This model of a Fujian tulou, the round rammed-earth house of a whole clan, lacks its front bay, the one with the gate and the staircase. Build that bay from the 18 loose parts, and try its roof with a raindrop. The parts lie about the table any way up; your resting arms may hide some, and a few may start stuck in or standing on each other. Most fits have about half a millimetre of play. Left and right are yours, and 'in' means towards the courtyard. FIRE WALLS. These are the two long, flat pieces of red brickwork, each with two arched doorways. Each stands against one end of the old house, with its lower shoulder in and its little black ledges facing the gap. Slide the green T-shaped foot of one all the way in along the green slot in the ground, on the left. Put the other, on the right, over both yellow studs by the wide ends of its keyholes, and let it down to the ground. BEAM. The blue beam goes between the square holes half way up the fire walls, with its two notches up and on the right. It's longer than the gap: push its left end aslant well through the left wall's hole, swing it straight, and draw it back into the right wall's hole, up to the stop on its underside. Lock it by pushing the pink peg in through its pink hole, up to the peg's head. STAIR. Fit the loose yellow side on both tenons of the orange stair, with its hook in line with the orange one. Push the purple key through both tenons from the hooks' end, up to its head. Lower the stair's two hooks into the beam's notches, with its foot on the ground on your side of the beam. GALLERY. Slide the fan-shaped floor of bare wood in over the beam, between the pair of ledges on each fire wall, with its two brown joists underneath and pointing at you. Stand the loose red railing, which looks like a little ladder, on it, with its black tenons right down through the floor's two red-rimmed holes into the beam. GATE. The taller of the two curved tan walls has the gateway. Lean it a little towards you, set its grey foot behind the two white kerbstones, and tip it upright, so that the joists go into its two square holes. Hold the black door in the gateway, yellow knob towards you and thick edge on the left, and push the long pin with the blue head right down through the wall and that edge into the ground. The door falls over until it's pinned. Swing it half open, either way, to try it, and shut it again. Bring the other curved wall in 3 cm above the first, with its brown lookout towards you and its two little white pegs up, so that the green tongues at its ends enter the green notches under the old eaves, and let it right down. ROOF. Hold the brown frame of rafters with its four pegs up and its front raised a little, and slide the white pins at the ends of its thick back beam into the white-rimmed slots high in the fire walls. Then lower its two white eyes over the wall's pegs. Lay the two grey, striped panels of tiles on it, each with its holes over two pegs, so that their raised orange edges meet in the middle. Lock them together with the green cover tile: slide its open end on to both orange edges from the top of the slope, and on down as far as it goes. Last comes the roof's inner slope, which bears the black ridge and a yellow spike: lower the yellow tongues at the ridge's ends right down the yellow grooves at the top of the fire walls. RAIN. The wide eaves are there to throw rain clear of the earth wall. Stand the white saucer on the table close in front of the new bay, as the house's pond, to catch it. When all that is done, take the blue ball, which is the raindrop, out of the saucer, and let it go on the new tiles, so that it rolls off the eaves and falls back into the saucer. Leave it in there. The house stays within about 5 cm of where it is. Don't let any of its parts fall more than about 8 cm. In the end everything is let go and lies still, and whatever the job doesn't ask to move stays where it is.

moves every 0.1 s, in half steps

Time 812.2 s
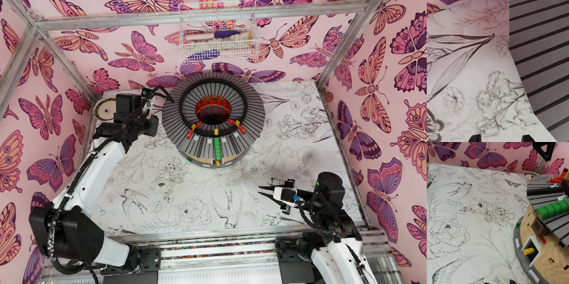C563 R533668293407522530525475594012 L437669359503576565597514478028

R521498491479516499500 L463536531502518501500
R522498491477516498500 L463532535504520501500
R526494488479520499500 L450538541504520501500
R519490490485514499500 L457530535503516499500
R518492487486512497500 L459524536504518500500
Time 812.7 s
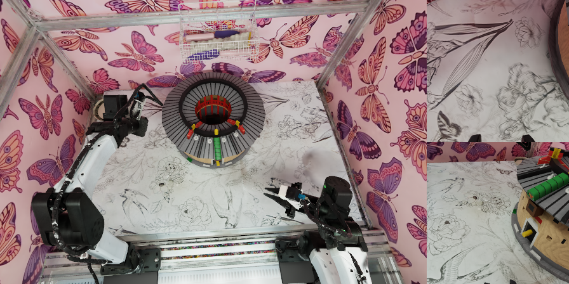C563 R537669292411527537535487593012 L426678363504578562595516473028

R519494488484514496500 L461518541506520500500
R524490488484516496500 L449520549508520501500
R518490487491512496500 L459512542509516499500
R516490491493510497500 L457512541508516501500
R516488491495510496500 L458512544508518501500
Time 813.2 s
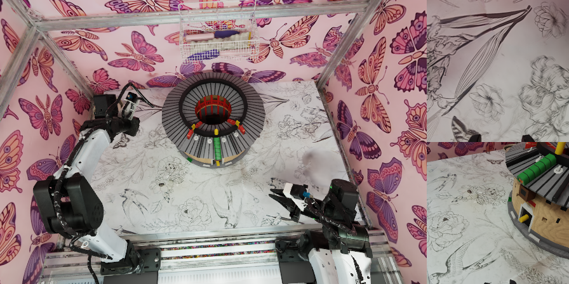C563 R541669291416532543545496589012 L417685368506580560593517467028

R521484495497512497500 L446518552508520501500
R519484494497512497500 L432530549506520500500
R515486493494510498500 L432536545504520501500
R512488492493508497500 L437536543504520501500
R507488492 L441534542503520499500
